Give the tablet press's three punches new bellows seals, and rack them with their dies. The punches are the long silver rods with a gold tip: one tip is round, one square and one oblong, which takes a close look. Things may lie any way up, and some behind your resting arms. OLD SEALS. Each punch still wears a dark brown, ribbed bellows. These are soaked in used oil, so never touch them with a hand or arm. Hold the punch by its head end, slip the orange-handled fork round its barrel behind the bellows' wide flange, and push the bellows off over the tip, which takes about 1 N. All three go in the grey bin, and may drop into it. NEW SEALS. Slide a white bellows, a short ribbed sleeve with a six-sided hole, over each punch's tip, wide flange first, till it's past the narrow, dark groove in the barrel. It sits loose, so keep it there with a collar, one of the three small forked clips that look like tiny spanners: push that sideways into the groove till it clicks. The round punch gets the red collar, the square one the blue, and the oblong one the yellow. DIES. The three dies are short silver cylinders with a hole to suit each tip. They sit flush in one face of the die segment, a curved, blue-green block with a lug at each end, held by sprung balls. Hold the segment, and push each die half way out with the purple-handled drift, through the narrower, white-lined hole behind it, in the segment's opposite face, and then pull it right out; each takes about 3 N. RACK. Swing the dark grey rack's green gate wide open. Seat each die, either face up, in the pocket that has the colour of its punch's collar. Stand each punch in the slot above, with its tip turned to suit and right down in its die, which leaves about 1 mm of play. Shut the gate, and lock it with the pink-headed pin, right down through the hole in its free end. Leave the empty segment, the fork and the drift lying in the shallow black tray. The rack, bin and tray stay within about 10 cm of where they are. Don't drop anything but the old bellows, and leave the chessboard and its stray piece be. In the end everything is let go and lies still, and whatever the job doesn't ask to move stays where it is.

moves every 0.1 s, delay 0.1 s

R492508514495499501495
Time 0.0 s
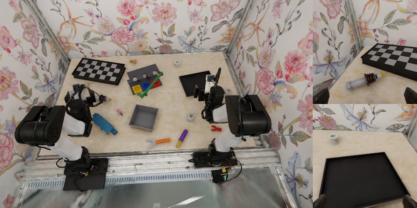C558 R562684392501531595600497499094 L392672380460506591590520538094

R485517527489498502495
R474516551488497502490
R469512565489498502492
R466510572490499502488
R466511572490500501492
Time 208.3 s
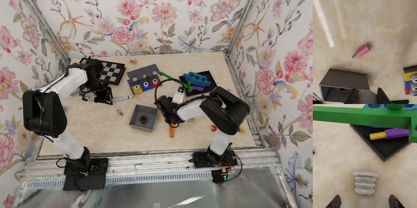C558 R525697377527554580592511462060 L434682367528596503497498600027

R502494504503501500500
R501495502
R500497501
hold
hold
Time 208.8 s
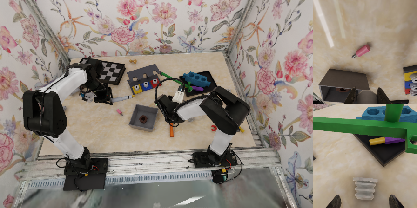C558 R525695378528551581592511461060 L434682367528596503497498600027

hold
hold
hold
hold
hold
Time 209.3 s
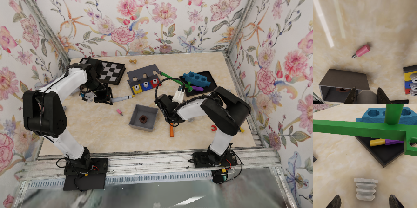C558 R525695378528551582591512461060 L434682367528596503497498600027

R503511506497503498500
R507520514495505496500
R509528520494507495500
R509533519493506494500
R506527514494504495500
R503520511496503497500
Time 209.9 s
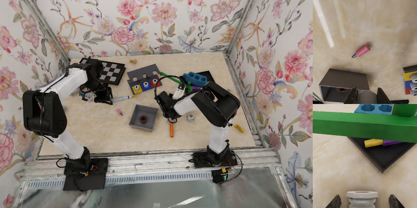C558 R528701384536553577589506454060 L434682367528596503497498600027

R500513506498501498500
R499510503
R499509500498500499460
R500508500498500499460
R500508500498500499460
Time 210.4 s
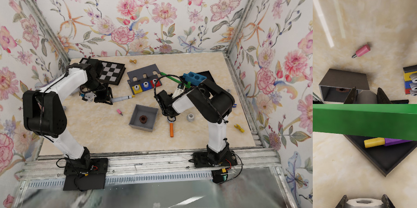C558 R528703386538553576588505453042 L434682367528596503497498600027

R500508500498500499460
R499508499498500499460
R499508498497500499460
R499508497497499499490
R499508496497499500490
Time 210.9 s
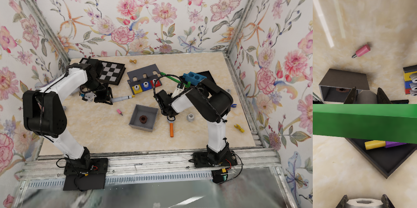C558 R528703387540552576587504452041 L434682367528596503497498600027

R499492495500498503490
R499476495504498506490
R500459495508498510490
R499442498513499513490
R498435502517500514490
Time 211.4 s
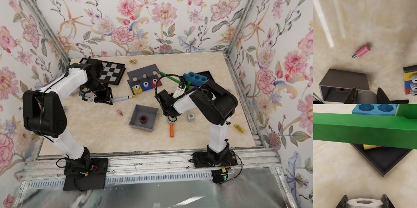C558 R529699386536552577588508453041 L434682367528596503497498600027

R499439502516501513490
R501460500511501508490
R501476499507501505490
R502487499504501502490
R502489499503501502490
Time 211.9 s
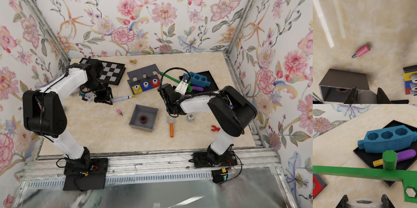C558 R528684387530546583586525455041 L434682367528596503497498600027

R502489499504501502490
R501489499504501502490
R501489500504501502490
R501489501504501502490
R501493501503501501490
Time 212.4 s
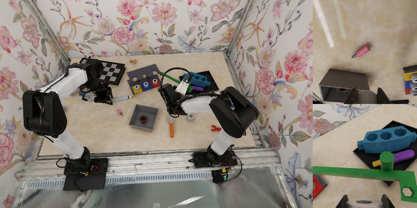C558 R528683386530546584586526456041 L434682367528596503497498600027

R501496501
hold
hold
hold
hold
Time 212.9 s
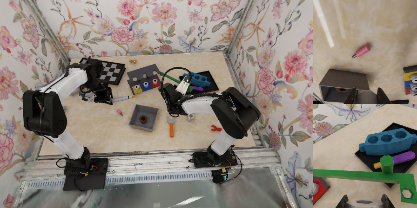C558 R528682386529545584585528456041 L434682367528596503497498600027

hold
hold
hold
R486510488484482495490 L504497518514505497490
R473520476469465490490 L507493535528510494490
R461514467462452490490 L507493536534512493490
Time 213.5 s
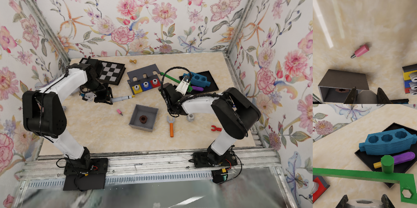C558 R528682386529545584586526456041 L434682367529596504498496600027

R454506463460445492490 L506492533535512493490
R449496462462442496490 L505496523527510495490
R447490461463441499490 L504498516520508496490
R448489457464440502490 L505498514514506497490
R449489453464440505490 L505497513510504497490
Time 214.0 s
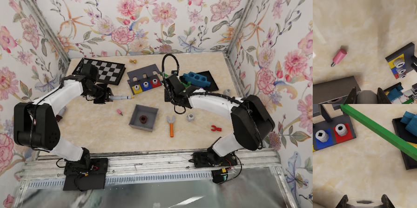C558 R513679377486577563599509511041 L434683372534589531509464593027

R450488452464441509490 L505495512507503497490
R450489450464443513490 L505495510505502497490
R452486453465447518490 L504496508504501497490
R453481458467452522490 L504496507504501497490
R452484471472461522490 L504497506503501498490
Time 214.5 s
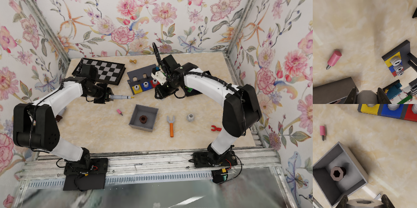C558 R496672368455588513574529560041 L434683374536587535511460591027

R449488482477468521490 L503499504
R451495487482476516490 L501500502
R453499490487481512490
R467497485490487508490
R479494484492491507490
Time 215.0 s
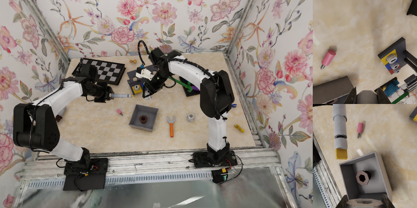C558 R481672369444581483549549572041 L435682376537585537511457590027

R491493485493495506490
R493493489493496505490
R494493490493497505490
R494493490493497505490
R494495492494498505490
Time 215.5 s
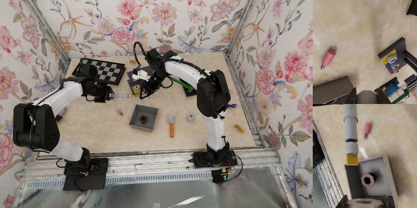C558 R477672367444579477544552573041 L435682376537585537511457590027

R495497494495498504490
R496499496497499503490
R498500498
hold
hold
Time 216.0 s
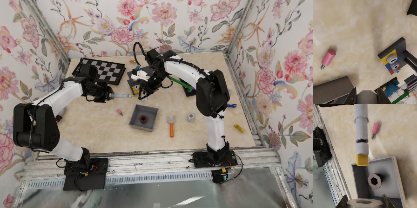C558 R476671365441576473541557571041 L435682376537585537511457590027

hold
hold
hold
R494502504501501499490
R488502508502502499490
R483503509503503500490
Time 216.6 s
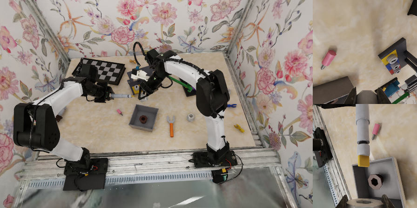C558 R475670365440576473540558571041 L435682376537585536511457590027

R479503511504503500490
R479502510504502500490
R480502511504502499490
R486502510504502499490
R493501508503502498490
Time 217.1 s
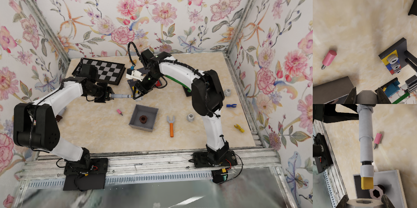C558 R469671366439575474539557572041 L435682375537586536511458590027

R497501507503502498490
R498501506502502498490
R498501506502502498490
R499501506502502498490
R499501505502501498490
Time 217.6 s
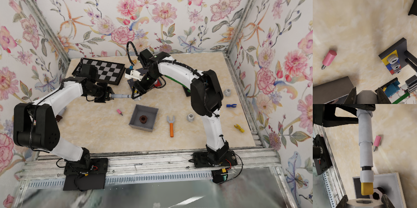C558 R467671367439575475540556572041 L435683375537586536511458590027

R499501502
hold
hold
hold
hold
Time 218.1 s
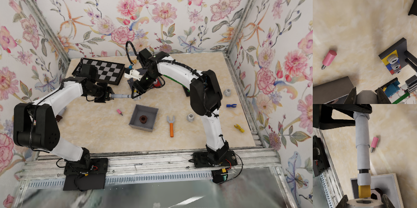C558 R467672368440577477542554573041 L435683375537586536511458590027

hold
R499499501
R498498502501500500490
R498498502
hold
R495501500
R492503501500499501490
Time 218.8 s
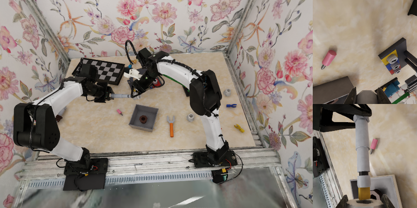C558 R466671369440577478541554574041 L435682376537586536511457590027

R492503501
R495502501
R497499501
R498496501
R498496501
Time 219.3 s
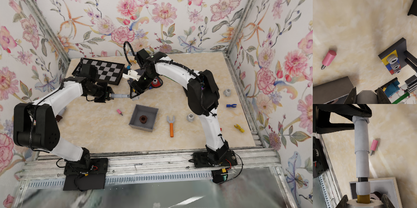C558 R465673369440577477541554574041 L435682376537586536511457590027

R498497501
R499498500
R499498500
hold
hold
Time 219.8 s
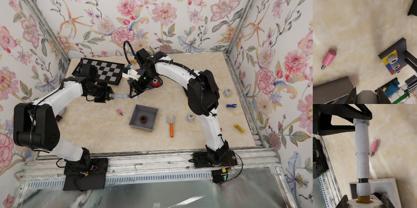C558 R464672369440577478541554574041 L435682376537586536511457590027

hold
R498500499
R497500500
R494501501501499500490
R491502501
R488504501501498500490
R488505502
R491504501
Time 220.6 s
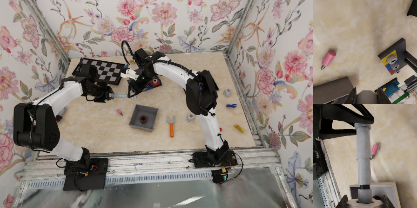C558 R462672370439576478540553575041 L435682376537586536511457590027

R495502501 L502500499
R498500500 L502500499
L502500499
hold
hold
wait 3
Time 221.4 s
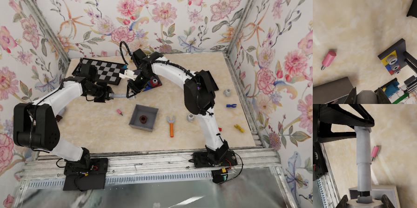C558 R460673370440576478539553575041 L434682376537586536510457590027

hold
R492502502501499501490
R485504504501498501490
R480506505501497502490
R478506505501497502490
R480506505501497502490
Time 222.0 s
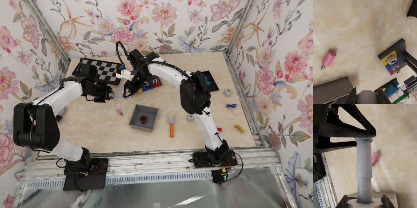C558 R455675371439576478537552577041 L434682376537586536510457590027

R480506505501498502490
R488504503
R496502501
hold
hold
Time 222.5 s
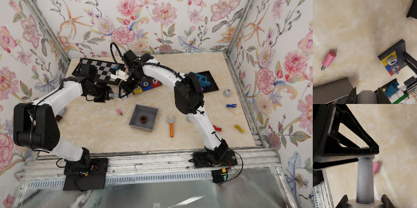C558 R449676373439576478535551579041 L434682376536586537510457590027

R500500500500500501514
R500500500499500501514
R500500500499500501513
hold
R517498497498502498500
R533495495497504496500
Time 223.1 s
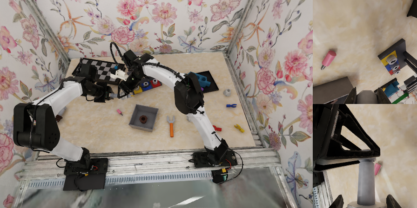C558 R449676373438575478534551579054 L434682376537586536510457590027

R547490491497506495500
R553476493500507497500
R561470492507505498500
R567473490511502497500
R576487483515498494500
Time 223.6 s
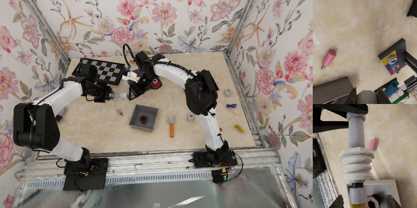C558 R466675368441578477542553573054 L434682376537586536510457590027

R581499481518495492500
R585507477520493491495
R585509477522492490495
R585508478524493490494
R585508478526494490500
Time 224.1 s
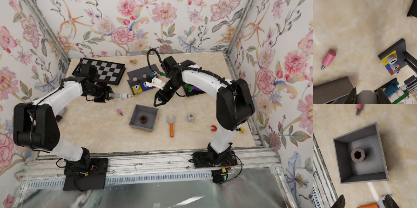C558 R495675359446583487543540581050 L434682376537586536510457590027

R585509477528498489500
R585510476529500488500
R581510477532503485500
R578510479534505483500
R578511484535508477500
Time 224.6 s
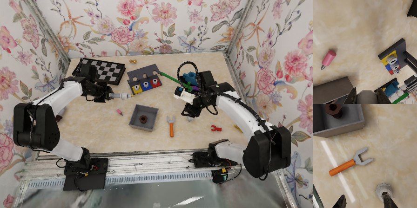C558 R530677348454586522549504587047 L434682376537586536510457590027

R581511490535511473500
R587512496524514467494
R591514500513516464494
R592517497496515464493
R592517491487513466500
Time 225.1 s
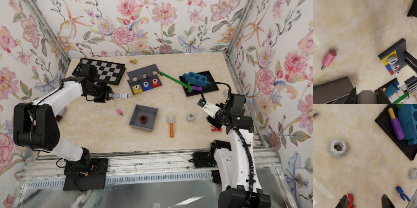C558 R563680346489580560560457567041 L434682376537586536510458590027

R591517482479511471494
R590513476476510475500
R585508470477509481495
R578508465477510487500
R554516471479506496500
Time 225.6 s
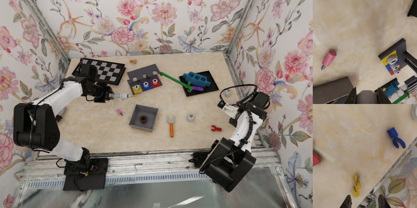C558 R593687341519591538563459566034 L434682376537586536510458590027

R532523480480501504500
R514516488487498503500
R508506491492499500500
R506498491496500497500
R505496492496500497500
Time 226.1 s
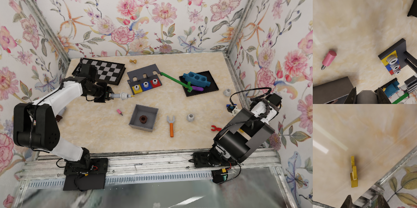C558 R606696336516597518568476569032 L434682376537586536510458590027

R504496492496500497500
R504496492496501497500
R502498492497501498500
R500498493
R499499496
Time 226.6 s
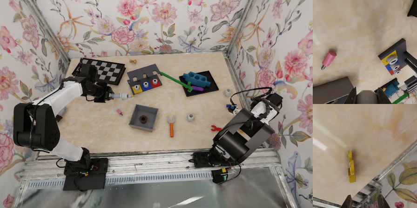C558 R608695335520597516567475570032 L434682376537586536510458590027

R498500498
R498501499
hold
hold
hold
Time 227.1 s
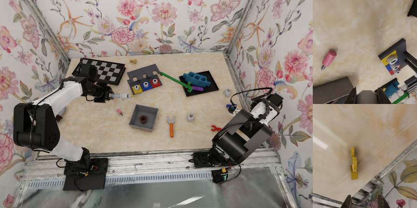C558 R608695334520597515567476570032 L434682376537586536510458590027

R498509501497499504500
R497518501494499508500
R496526500492499512500
R495527500491499512500
R496523501493499510500
R497519501494499508500
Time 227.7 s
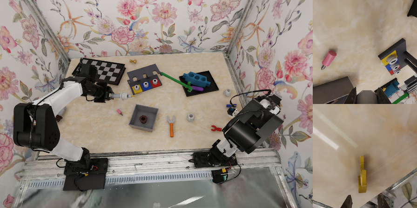C558 R606702333508600505569490571032 L434682376537586536510458590027

R498515501495499506500
R498512502496499505500
R499507502498499503500
R499505501
R499503501499499501468
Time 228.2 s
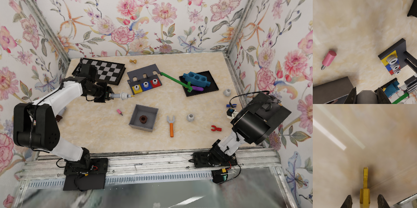C558 R606707333502600500569499572032 L434682376537586536510458590027

R499503501499499501468
R498503501499499501488
R498504500499499501491
R498503500499500501491
R498503500499500501491
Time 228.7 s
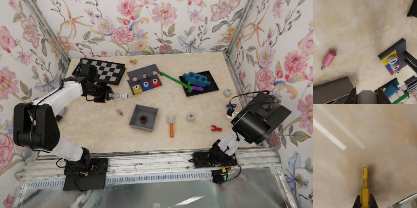C558 R606707334502600500569499572010 L434682376537586536510458590027

R498503500
R498503500
R498495500503500497491
R499487500506500493491
R499477500510500489491
R501469501512500486491
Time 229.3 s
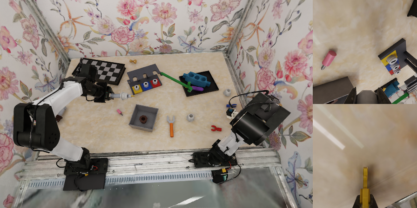C558 R606706334503600500569498573010 L434682376537586536510458590027

R501469501512500486491
R500473500511500488491
R498485499507500493491
R497493498504501497491
R496499498
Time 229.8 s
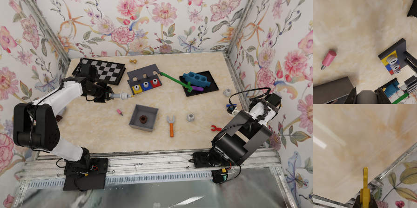C558 R607695334521597515566475571010 L434682376537586536510458590027

R496500497
R497500498
R497499498
R497499499
R498498500
hold
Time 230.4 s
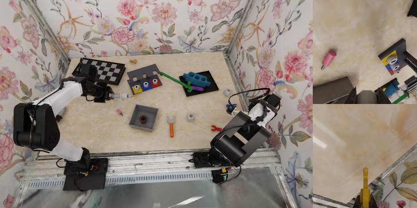C558 R606695334521597515566474571010 L434682376537586536510458590027

hold
hold
hold
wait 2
R490498502501507496491 L498499484489497501490
R479496505502514493491 L495499467478494502490
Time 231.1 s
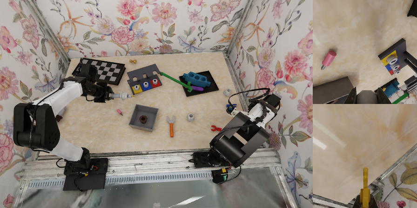C558 R605695334521597516566474571010 L434682376537586536510458590027

R463492513508510489491 L495488464472491503490
R457489518512507487491 L495478468471490504490
R454489518516503489491 L496474476472490504490
R455488517518502492491 L496478478472490505490
R457488515519502496491 L497485482476492504490
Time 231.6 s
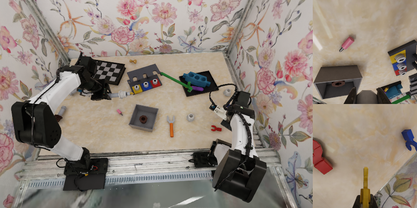C558 R585692341529590532560457567010 L434674370533592519503479598027

R457488515520501499491 L499488487481493504490
R456487515517501502491 L498494488485495503490
R455486515515501503491 L498499489489497502490
R452483516513503504491 L498503489490497502490
R448478518513505505491 L498503491492498502490
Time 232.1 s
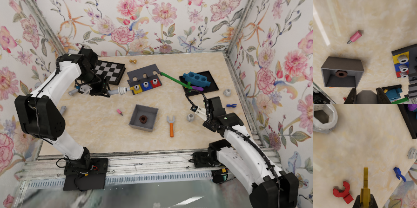C558 R564689345520583552552446566010 L434668369531595509499491600027

R440472519516507506491 L499503493493498501490
R433468520518508507491 L499502494494498501490
R428468516521510509491 L499502495495499501490
R426468513522512510491 L499501497497499500490
R424472514524516511491
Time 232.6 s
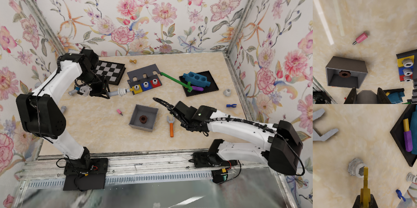C558 R533685346512580559549443566010 L434669367530595504497497600027

R423473518524518512491
R422478526526522514491
R423481529527524516491
R422483531528524520491
R422484530529524523491
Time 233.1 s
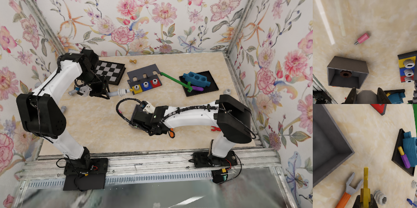C558 R503682349514570570564439547010 L434669366529596503497498600027

R422485529528520526491
R421487527527517526491
R438485527523513523491
R453482528520510519491
R477478527516508514491
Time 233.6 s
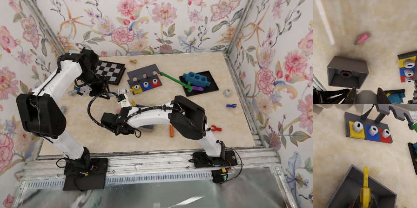C558 R468682357512556582589457516010 L434669366529596503497498600027

R488475525513506510491
R495480521511505506491
R497484515509504504491
R495486510509502502491
R495487508509502502491
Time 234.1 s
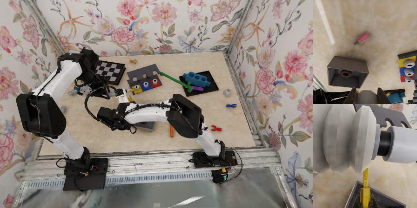C558 R465679362512553584593465509010 L434669366530595503497498600027

R495487507509502502491
R495487507508502501491
R496489506507502501491
R498494505505501500491
R501500502503501498491
